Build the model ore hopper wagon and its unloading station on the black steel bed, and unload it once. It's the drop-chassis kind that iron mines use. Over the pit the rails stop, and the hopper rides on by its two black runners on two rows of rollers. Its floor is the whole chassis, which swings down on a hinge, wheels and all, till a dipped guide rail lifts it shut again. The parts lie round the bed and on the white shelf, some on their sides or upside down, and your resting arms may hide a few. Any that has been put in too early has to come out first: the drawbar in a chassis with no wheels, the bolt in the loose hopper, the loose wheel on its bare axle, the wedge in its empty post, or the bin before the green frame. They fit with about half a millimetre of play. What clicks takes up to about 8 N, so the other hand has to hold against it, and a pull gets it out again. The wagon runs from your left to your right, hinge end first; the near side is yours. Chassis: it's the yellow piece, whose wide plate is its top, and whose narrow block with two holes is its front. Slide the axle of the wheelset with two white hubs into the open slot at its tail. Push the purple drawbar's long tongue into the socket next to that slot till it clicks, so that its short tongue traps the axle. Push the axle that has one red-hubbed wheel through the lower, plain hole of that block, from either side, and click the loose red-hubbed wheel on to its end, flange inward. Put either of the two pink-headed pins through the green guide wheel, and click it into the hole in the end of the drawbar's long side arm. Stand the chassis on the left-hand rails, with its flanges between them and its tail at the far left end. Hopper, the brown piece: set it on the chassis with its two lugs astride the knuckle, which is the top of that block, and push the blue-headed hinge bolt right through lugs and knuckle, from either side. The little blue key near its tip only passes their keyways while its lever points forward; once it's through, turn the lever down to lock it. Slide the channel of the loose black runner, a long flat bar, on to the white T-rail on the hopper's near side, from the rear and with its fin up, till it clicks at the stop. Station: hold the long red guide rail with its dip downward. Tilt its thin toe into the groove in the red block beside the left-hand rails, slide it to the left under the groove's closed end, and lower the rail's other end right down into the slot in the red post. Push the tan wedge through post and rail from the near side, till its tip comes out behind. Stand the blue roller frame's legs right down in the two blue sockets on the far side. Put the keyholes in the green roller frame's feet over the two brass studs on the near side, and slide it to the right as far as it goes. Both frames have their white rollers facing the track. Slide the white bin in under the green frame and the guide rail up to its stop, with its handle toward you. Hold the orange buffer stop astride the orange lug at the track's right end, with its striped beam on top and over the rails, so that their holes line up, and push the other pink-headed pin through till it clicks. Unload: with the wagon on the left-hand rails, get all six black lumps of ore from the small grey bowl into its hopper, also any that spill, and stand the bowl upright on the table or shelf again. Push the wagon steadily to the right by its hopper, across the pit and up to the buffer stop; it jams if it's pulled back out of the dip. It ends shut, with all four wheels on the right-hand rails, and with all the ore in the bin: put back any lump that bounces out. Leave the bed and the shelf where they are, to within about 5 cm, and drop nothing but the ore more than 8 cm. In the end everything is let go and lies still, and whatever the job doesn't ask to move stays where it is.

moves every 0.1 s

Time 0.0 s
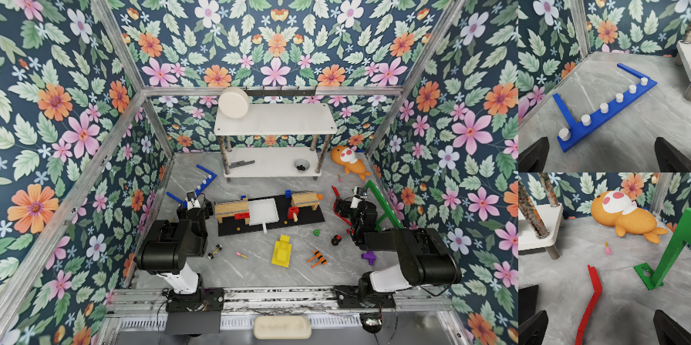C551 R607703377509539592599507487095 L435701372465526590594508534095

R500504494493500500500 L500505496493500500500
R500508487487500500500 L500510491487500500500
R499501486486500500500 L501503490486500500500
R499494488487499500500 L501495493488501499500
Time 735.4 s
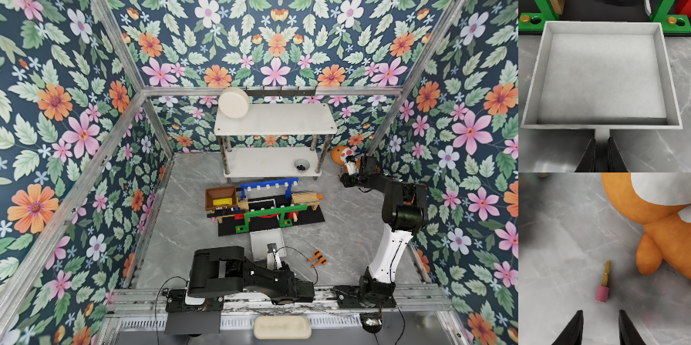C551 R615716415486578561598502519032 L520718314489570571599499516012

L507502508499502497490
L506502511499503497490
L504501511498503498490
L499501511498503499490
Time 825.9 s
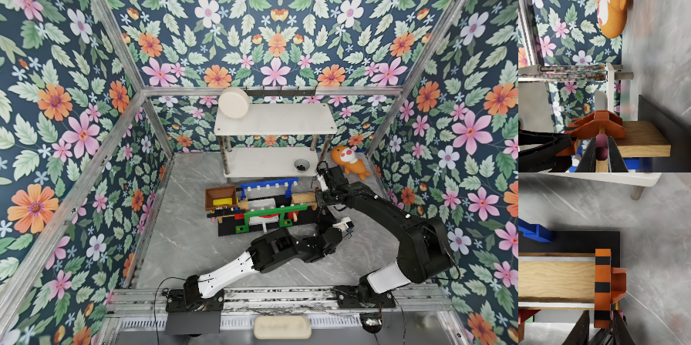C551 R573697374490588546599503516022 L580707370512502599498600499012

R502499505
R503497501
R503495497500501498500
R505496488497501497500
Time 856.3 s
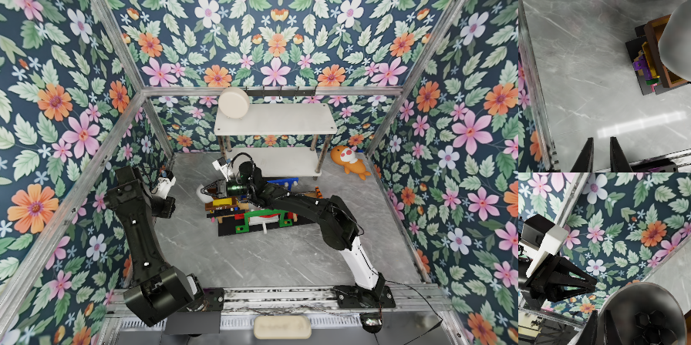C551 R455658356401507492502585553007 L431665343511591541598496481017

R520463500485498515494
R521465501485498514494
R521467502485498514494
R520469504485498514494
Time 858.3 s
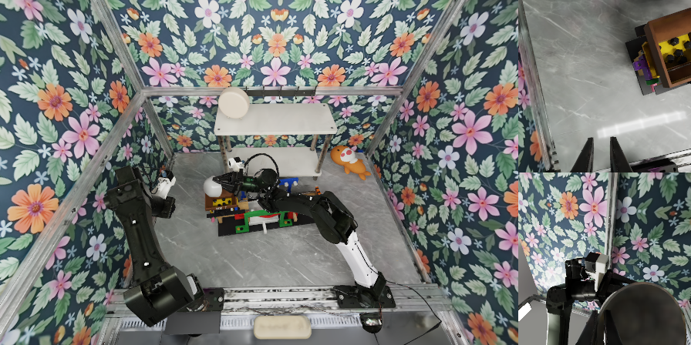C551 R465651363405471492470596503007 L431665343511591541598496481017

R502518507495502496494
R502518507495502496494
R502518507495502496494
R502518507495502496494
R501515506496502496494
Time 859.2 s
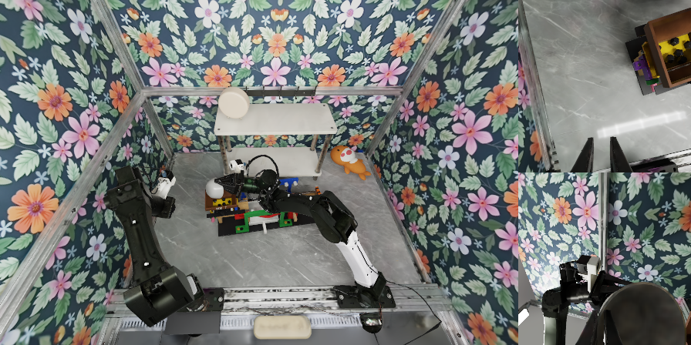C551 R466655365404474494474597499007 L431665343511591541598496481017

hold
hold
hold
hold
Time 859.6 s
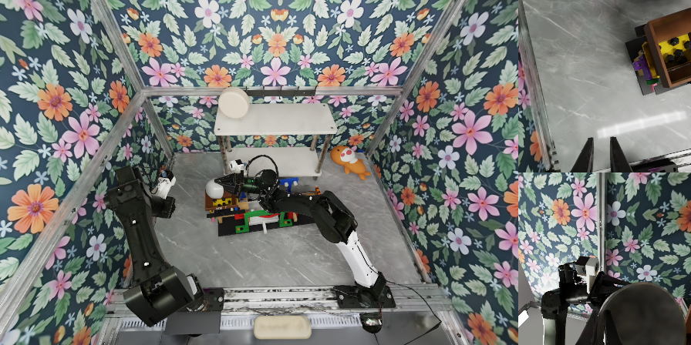C551 R466656365403474494475597499007 L431665343511591541598496481017

hold
R498501499495501494494
R497501499491502488494
R504502495488504482494
R513492490490506481494
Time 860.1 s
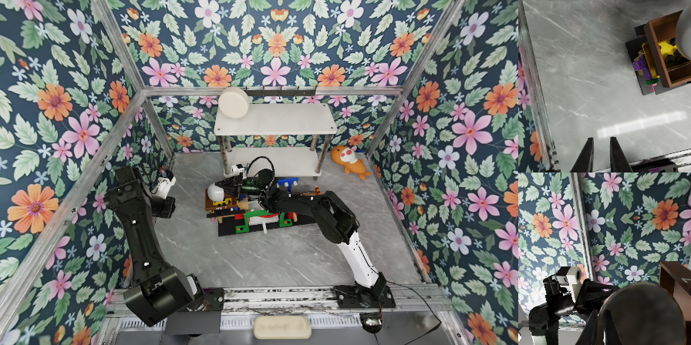C551 R466663367401489500489599487007 L431665343511591541598496481017

R521479482493505483494
R523476479496505485494
R525480479499505486494
R526486480500505485494
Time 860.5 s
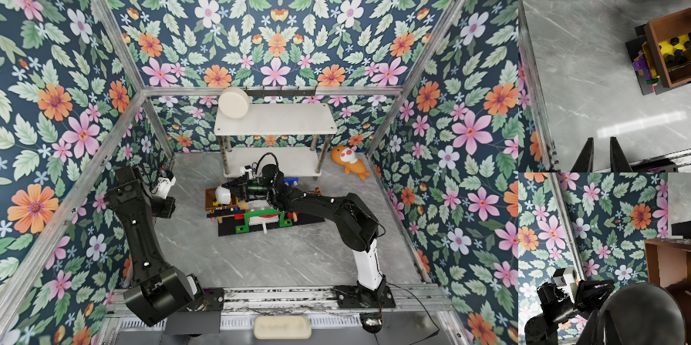C551 R473661363400507507505598480007 L431665343511591541598496481017

R530491487503507484494
R534493494505509483494
R538494500508511482494
R540495504511512481494
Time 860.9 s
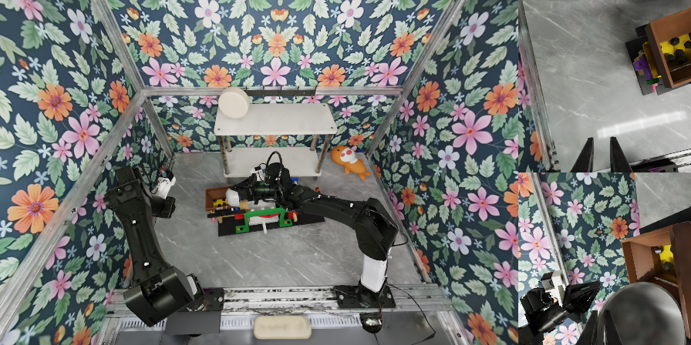C551 R482662362404524517521596481007 L431665343511591541598496481017

R544497507512511480494
R547502510512511479494
R550504509511511478494
R551506507511510477494
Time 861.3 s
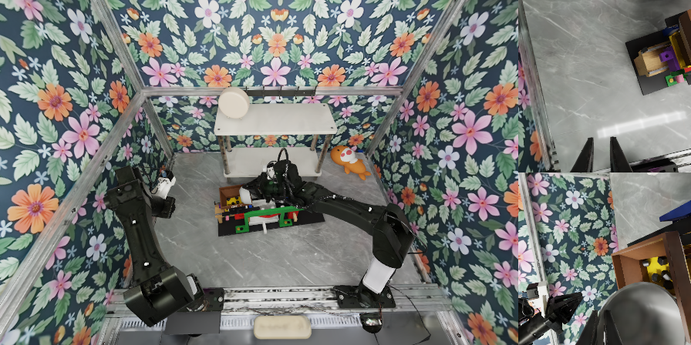C551 R494663365413539530537592487007 L431665343511591541598496481017

R553507504510508475494
R554509501509507474494
R555510497508506474494
R556511494507505473494
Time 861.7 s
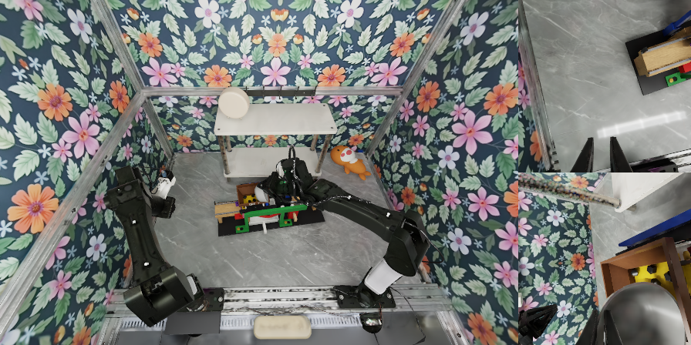C551 R508664367426553542555583492007 L431665343511591541598496481017

R543510493505503479494
R544512490503501479494
R546514487502501477494
R538514486500500481494
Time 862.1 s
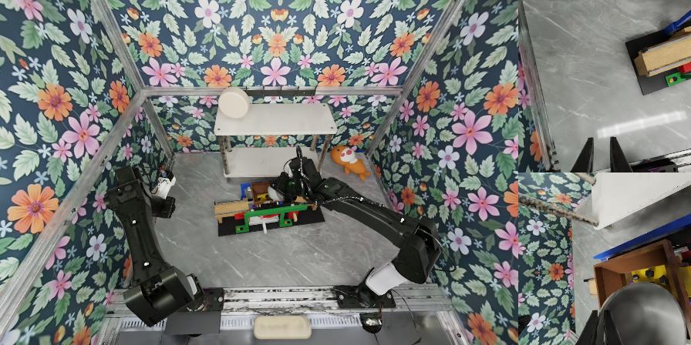C551 R519665368439562550569572495007 L431665343511591541598496481017

R542515481498499479494
R544516478497498478494
R539516478496498480494
R544519474495498477494
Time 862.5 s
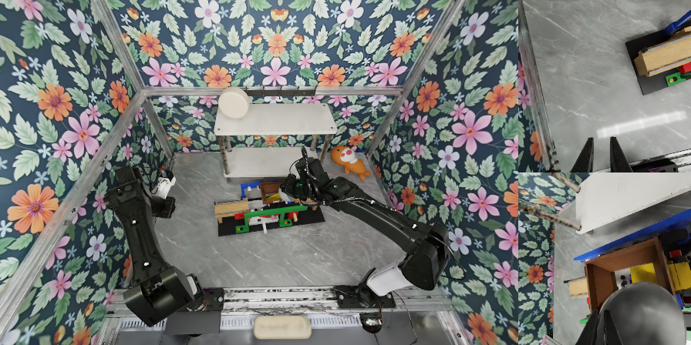C551 R528665366449568553579561497007 L431665343511591541598496481017

R549520475495499475494
R545520478495499478494
R550519476494499477494
R552517475495499475494
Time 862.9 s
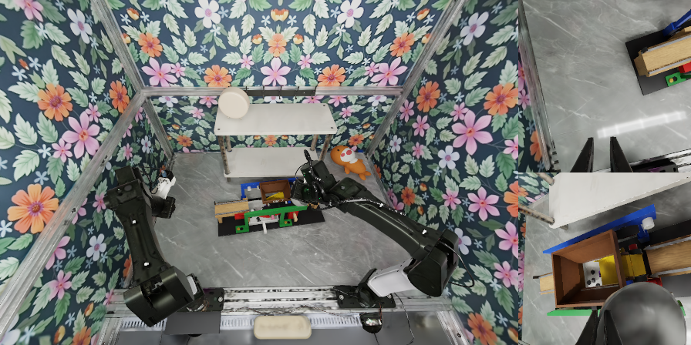C551 R540669362463578551589545496007 L431665343511591541598496481017

R543510479497498480494
R543500479499498481494
R545496479500497481494
R539497481499498483494
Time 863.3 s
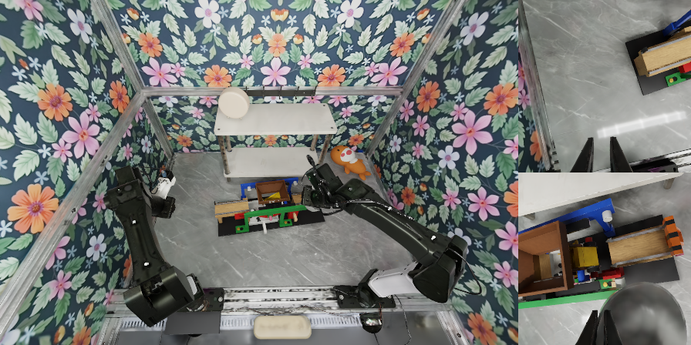C551 R552671357478584549596527497007 L431665343511591541598496481017

R543498479499498482494
R545499478498499481494
R540499481498499483494
R542500482498502483494
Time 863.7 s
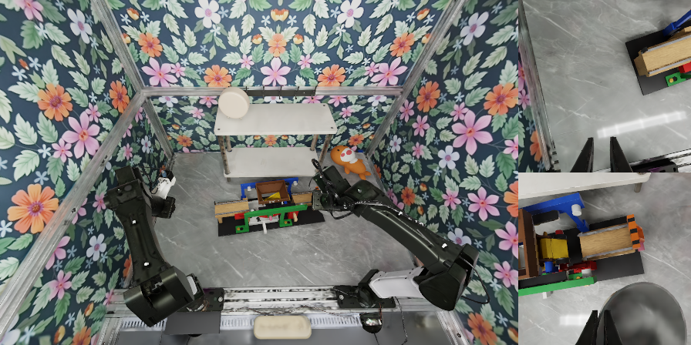C551 R562671354491587549599512497007 L431665343511591541598496481017

R545503482498505483494
R545509486499511485494
R542513491500515488494
R536521493499520491494
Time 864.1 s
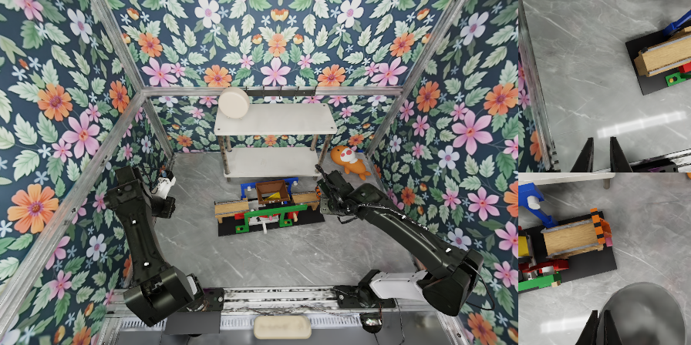C551 R573675351507587548599499488007 L431665343511591541598496481017

R533528493498524493494
R527534492498526494494
R521538493498527495494
R512538492498526495494
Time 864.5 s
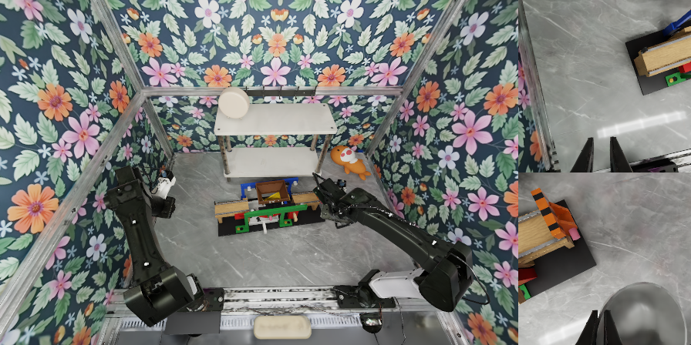C551 R580687349523589540594491466007 L431665343511591541598496481017

R505536490499524496494
R496532487500521496494
R491531484500518496494
R490527483501515495494
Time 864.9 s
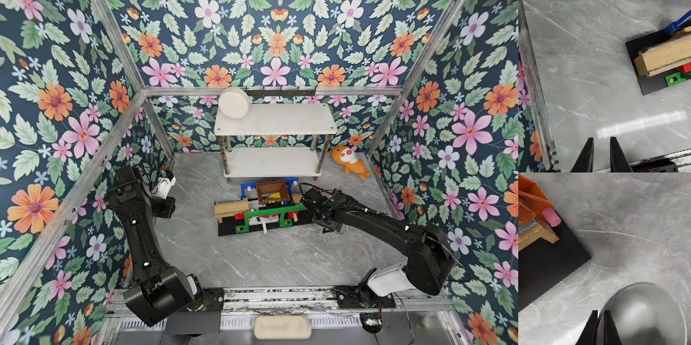C551 R576698347532589534586488451007 L431665343511591541598496481017

R491524483501513494494
R494521483502512493494
R495520482503511493494
R497519482503510492494
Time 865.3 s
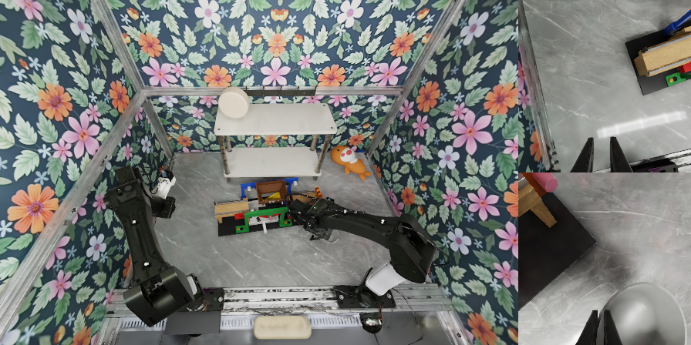C551 R570707343537587532582486444007 L431665343511591541598496481017

R499518481503509492494
R500517483502507492494
R501516484502505492494
R502515489501503493494
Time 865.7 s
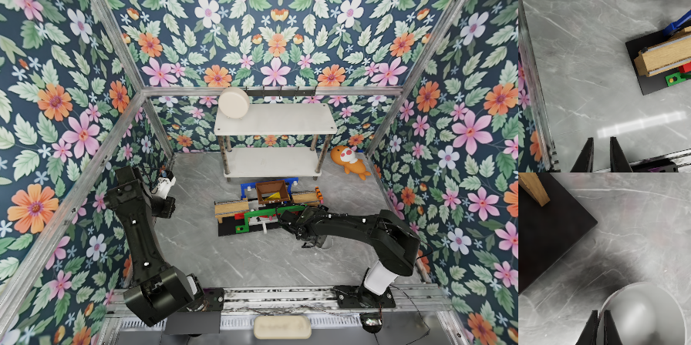C551 R566713339540586532579486440007 L431665343511591541598496481017

R505514492501502493494
R507511494501501494494
R508508494501501494494
R511505493499500493494
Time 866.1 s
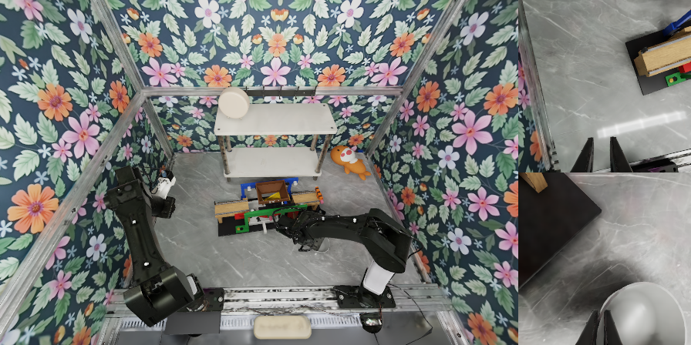C551 R565718338540585533578487439007 L431665343511591541598496481017

R515503492498500491494
R518502490497500490494
R518503490497500490494
R517504491497500490494
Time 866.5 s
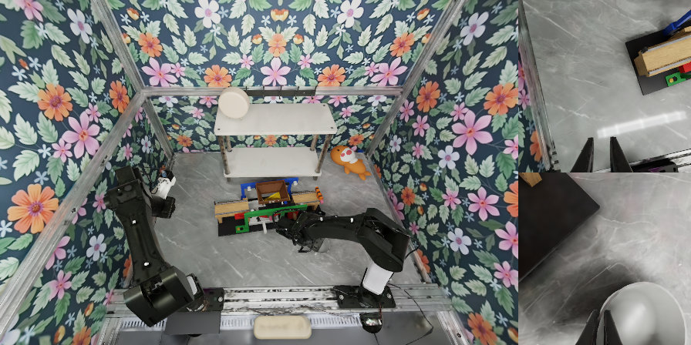C551 R565720338542585533578485439007 L431665343511591541598496481017

R516502492497500491494
R515501492498500492494
R514501492497500492494
R514501492497500492494
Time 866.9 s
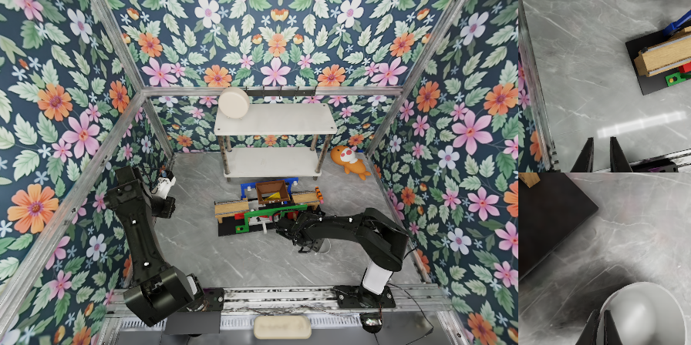C551 R566720338543584533578484439007 L431665343511591541598496481017

R514501491497500493494
R513501491497500493494
R512500491497500493494
R511500492497500494494
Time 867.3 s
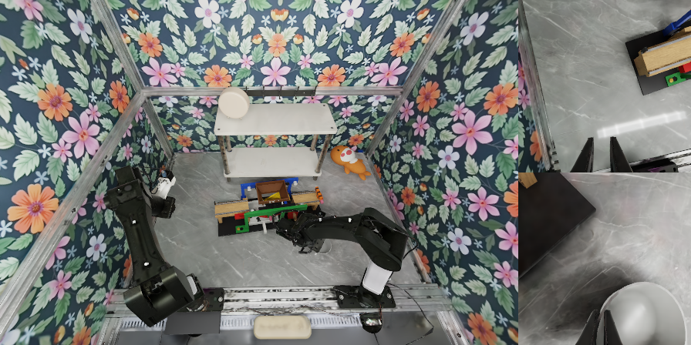C551 R567720338545583533578483439007 L431665343511591541598496481017

R510500492497501495494
R508499494497501496494
R505499496
R502498498
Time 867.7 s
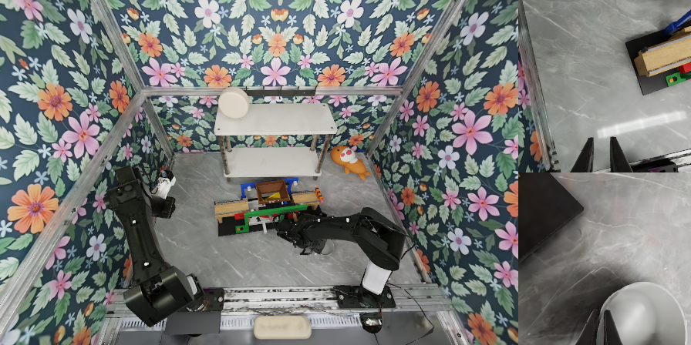C551 R569721336548582531576478439007 L431665343511591541598496481017

R500498499
R499498500
R498498501
R498499501
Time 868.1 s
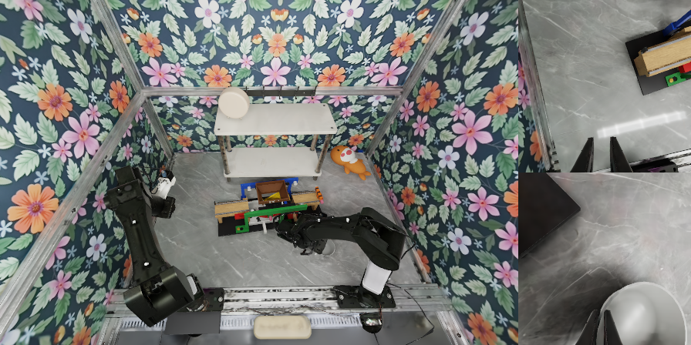C551 R570720335549582530576477440007 L431665343511591541598496481017

R497499501
R497499501
R497499502
R497499502
R497498502
R498499502
hold
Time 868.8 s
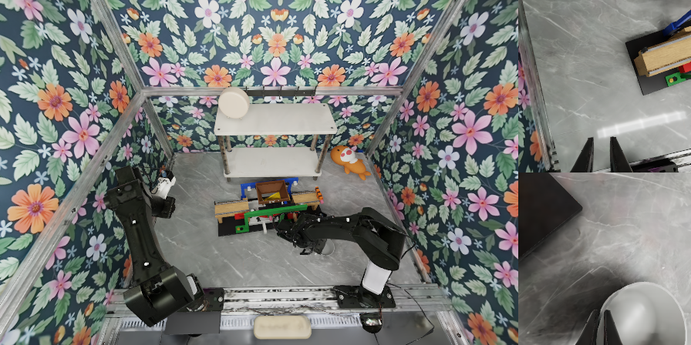C551 R569720336549582530576477439007 L431665343511591541598496481017

hold
hold
R504498497499500499524
R508497494498501497524
R507487488497502495519
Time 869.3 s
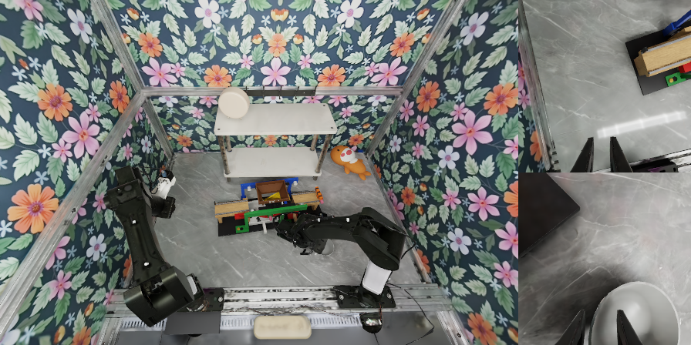C551 R570720335550581529576475440029 L431665343511591541598496481017

R505478483496503494500
R497478487498502497500
R493483491500501500500
R494489495501501502500
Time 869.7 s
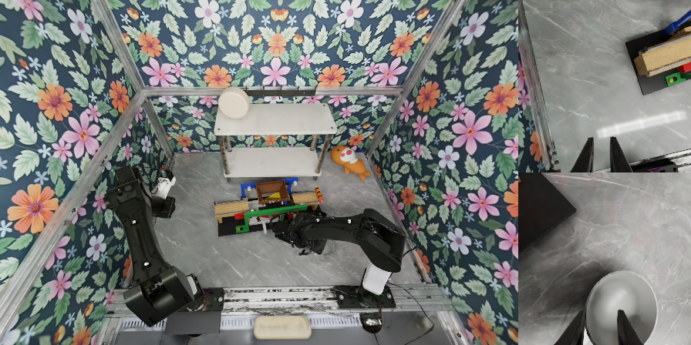C551 R568714333552580528575473440030 L431665343511591541598496481017

R494493497
R493494499502500503500
R491495499502500503500
R491495499502499503500
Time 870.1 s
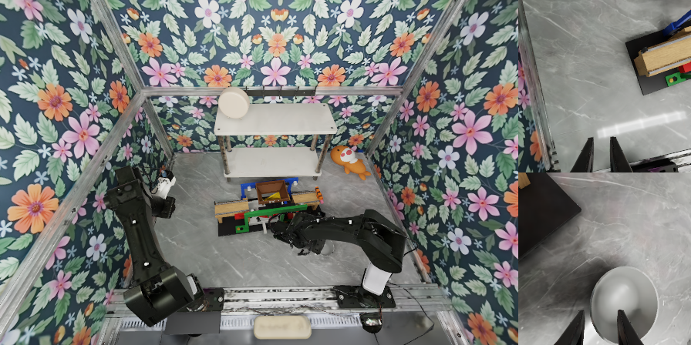C551 R566713333551581530576475440030 L431665343511591541598496481017

R491495500502500504500
R494496500502500503500
R496497499
R497498499
